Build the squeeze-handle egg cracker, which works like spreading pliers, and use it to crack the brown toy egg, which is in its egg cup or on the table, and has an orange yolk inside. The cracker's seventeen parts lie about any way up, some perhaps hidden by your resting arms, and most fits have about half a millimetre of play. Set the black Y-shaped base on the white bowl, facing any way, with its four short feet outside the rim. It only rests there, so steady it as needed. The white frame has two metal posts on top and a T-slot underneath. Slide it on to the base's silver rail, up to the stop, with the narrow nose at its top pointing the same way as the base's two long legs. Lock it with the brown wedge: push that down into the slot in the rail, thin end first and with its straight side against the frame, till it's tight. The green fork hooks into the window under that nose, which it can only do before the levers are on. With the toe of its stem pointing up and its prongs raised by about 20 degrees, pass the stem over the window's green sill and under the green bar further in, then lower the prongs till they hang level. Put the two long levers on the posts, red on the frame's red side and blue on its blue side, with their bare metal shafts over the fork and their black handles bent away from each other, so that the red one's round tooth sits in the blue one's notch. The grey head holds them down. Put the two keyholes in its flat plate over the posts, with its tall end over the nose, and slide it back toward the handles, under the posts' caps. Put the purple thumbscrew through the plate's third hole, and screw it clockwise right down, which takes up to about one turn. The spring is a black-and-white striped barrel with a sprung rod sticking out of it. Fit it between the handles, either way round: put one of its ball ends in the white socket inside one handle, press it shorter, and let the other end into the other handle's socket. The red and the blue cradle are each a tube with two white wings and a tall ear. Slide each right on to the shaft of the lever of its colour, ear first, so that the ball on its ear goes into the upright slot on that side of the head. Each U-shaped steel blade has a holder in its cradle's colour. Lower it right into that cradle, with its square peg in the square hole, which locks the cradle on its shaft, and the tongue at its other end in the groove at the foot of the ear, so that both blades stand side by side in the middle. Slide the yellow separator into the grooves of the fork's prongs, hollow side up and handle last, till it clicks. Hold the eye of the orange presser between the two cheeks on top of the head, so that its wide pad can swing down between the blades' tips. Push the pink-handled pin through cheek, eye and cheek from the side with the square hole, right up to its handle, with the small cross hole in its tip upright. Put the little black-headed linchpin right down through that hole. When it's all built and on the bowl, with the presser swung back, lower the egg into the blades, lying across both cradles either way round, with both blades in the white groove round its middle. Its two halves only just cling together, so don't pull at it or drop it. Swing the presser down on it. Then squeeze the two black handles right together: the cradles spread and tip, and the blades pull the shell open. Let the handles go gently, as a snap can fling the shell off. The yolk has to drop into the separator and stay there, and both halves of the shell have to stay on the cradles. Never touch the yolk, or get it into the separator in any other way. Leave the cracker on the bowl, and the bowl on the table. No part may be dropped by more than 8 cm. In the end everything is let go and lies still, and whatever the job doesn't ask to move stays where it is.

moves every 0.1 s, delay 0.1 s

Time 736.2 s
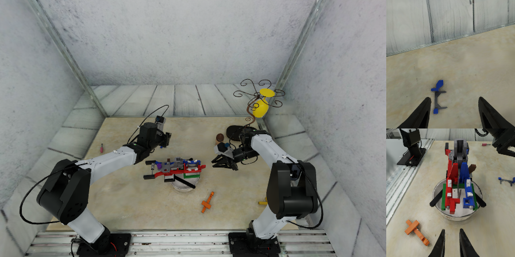C548 R520654335411545489488500599018 L457662384528552580594500467056

L470550504481495506500
L481542509488497503500
L492523509495499501500
L498506508
L501491508
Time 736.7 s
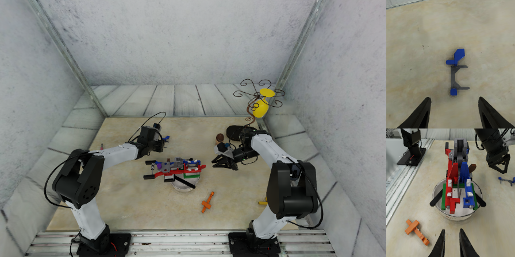C548 R520654335411545489488500599018 L447682384518572567596501473056

L501487509503500499500
L501487509503500499500
L501487509503500499500
L500489507
L500490506
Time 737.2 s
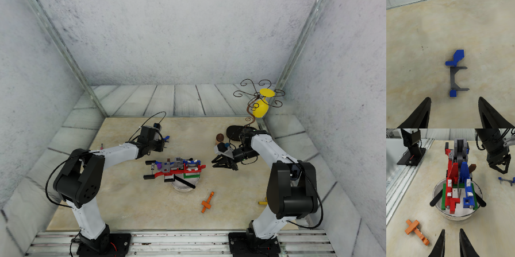C548 R520654335411545489488500599018 L447682385519571567596501472056

L500491506
L500491506
L499491506
L500490506
L500491506
L499490506
L499491506
L500491506
L500491506
L500491506
L499491506
L499491506
L499491506
L499492505
L499492505
L499493505
L499493505
L501505514
L502514521
L502518523
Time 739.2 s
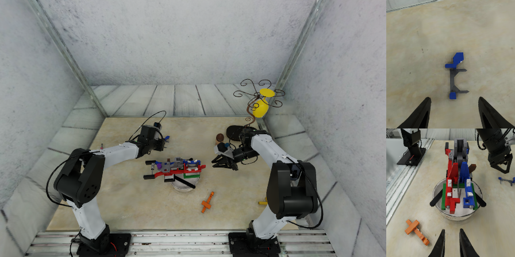C548 R520654335411545489488500599018 L448682387519571568596501472056

L501518522
L502510522504500499500
L503504523505500498500
L503501521505500498500
L503501518504500499500
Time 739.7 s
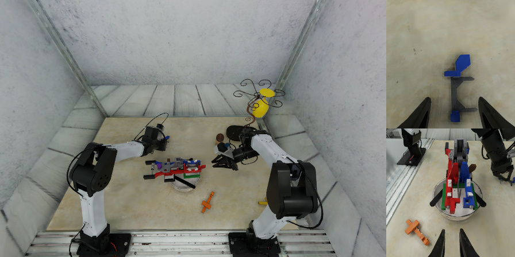C548 R520654335411545489488500599018 L449691392519572566596501472056

L501498514504500499500
L501498513503500499500
L501499513503500499500
L501501514503500499500
L501503513
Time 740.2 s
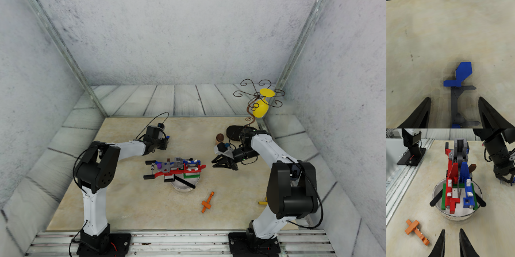C548 R520654335411545489488500599018 L449693395519571567596501472056

L501502512
L501499511
L500496510503499499500
L500495508503499499500
L500495508
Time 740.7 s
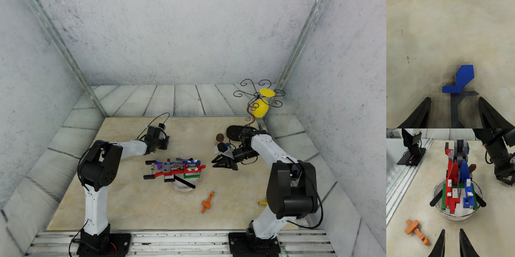C548 R520654335411545489488500599018 L450695397519571567596501472056

L499496507
L499496507
L499495507
L499496507
L499496507
L499496507
L499496507
L499496507
L499496506
L499498504
L500499502
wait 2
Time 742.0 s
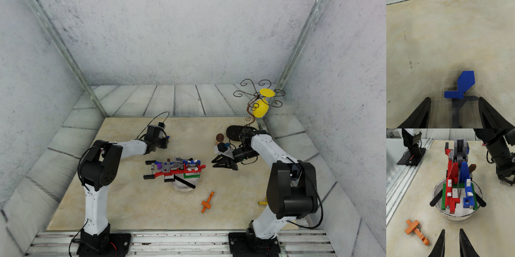C548 R520654335411545489488500599018 L450694398519570569596500472056

L500500501500500500460
L500501501500500500460
L500501500500500500463
L500501500500500500478
L500501500500500500479
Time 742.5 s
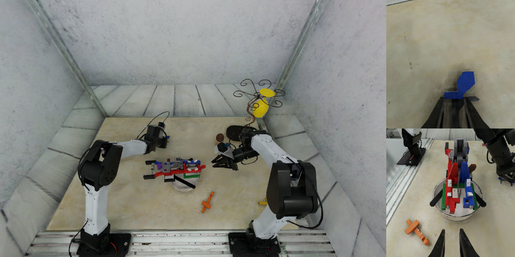C548 R520654335411545489488500599018 L450693398520570569596500472022

L500501500500500500479
R485483509510494498524 L500487500
R471465518519488496524 L499472499
R457452522528483495512 L503459489496504497490
R453451520529483495500 L507447479492507493490
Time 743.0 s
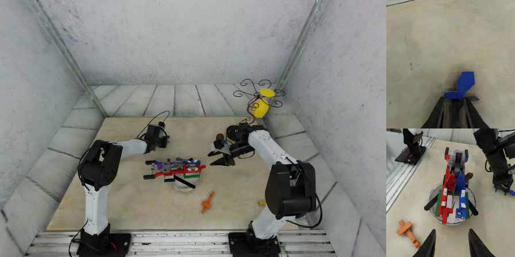C548 R514646339413548488479486597042 L450693398519571568596500472022

R452460514528484496500 L514436459486513486490
R450465513529485496500 L520431443480518480490
R448471510531486498500 L522435428475520476490
R447474510534486501500 L522442418472520475490
R454487510525492501500 L521447412471519474490
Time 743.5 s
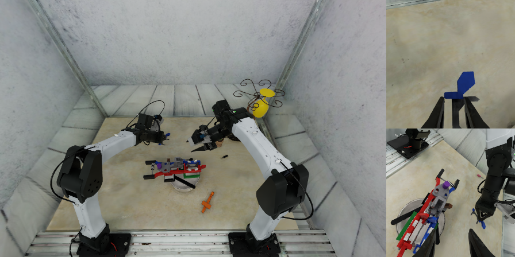C548 R492628341417554486456452576042 L454671386542575551589478459022

R460498512516497501500 L519447409470518474490
R476504514509501500500 L517441410472516474490
R488503514506503500500 L515435411473514473490
R496500513505504500500 L513431412474512473490
R498499511504503500500 L511429412474511472490
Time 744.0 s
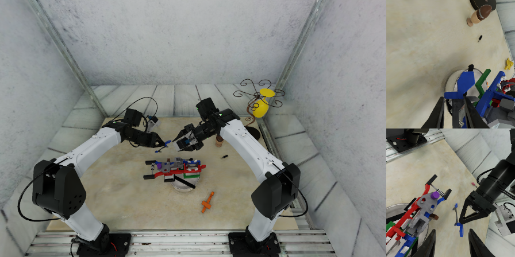C548 R481627341418555488451441564042 L459653360570569519569442457022

R498499509503503500500 L508447434480508479490
R498499508503503501500 L505466455486505486490
R498499508503503501500 L504482473490503492490
R499499508503502501500 L502489481493502495490
R499500507503502500500 L501489484495502496490
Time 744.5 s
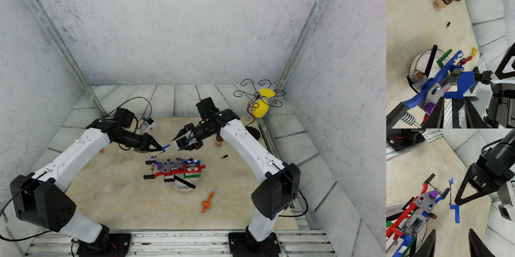C548 R481627342417555489452441564042 L461640345582557503555425463022

R499500506503502500500 L501489486496501496490
R499500506503502500500 L501490487496501497490
R499500507503502500500 L501490488497501497490
R499500507503502500500 L501490488497501497490
R499500506503502500500 L501489488497501497490
R499500507503502500500 L501489488497501497490
R499500507503502500500 L501490488497501497490
R499500506503502500500 L501490488497501497490
R499500507503502500500 L501490488497501497490
R499500506503502500500 L501490488497501497490
R499500506503502500500 L501490488497501497490
R499500506503502500500 L501490488497501497490
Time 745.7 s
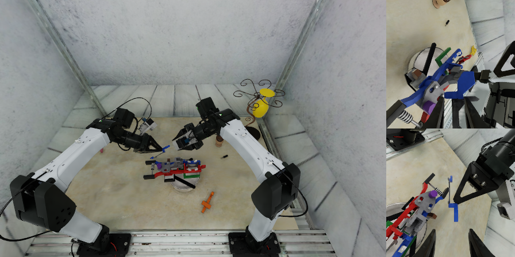C548 R481627342417555489452441564042 L461640344582557502554424465022

R499500506503502500500 L501490490498501497490
R499500506503502500500 L501491492
R499500505 L501493495
R499500503 L500495497
L500496498
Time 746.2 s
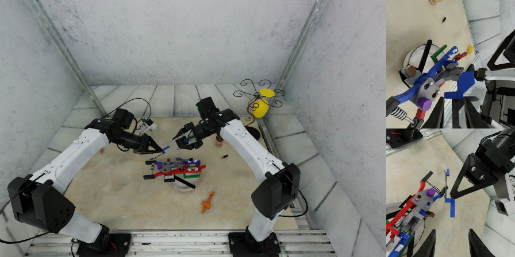C548 R480627343417556492453439564042 L461638342583555500552422466022

L500496498
L500496498
L500497498
L500497498
L500497498
L500497498
R500498499 L500497498
R492504500 L500497498
R486509501499500501500 L500497498
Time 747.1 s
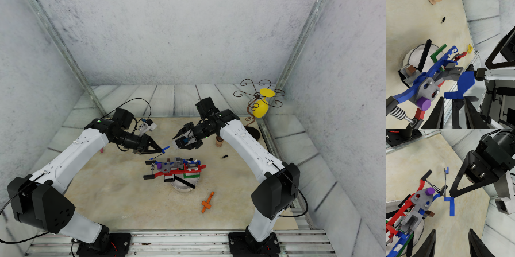C548 R480628344418556492453439564042 L461638342583555500552422466022

R483512501 L500498499
R484512503
R486511506
R488510506
R489511506
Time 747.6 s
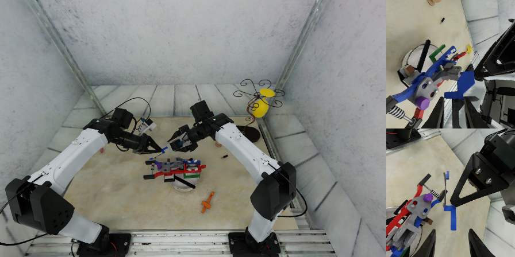C548 R475630342417555491453439564042 L461637341584555500552422466022

R491511506
R492512506
R492513506
R491513505
R492512504
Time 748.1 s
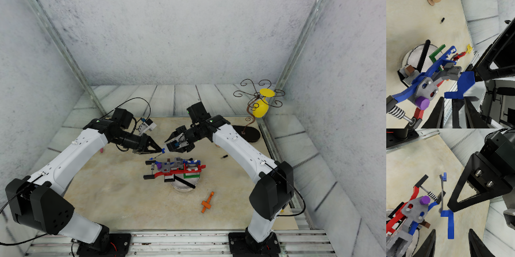C548 R472631343417555492453438564042 L461637341584555500552422466022

R494511505
R497509505
R498509505
R498509505
R499509504
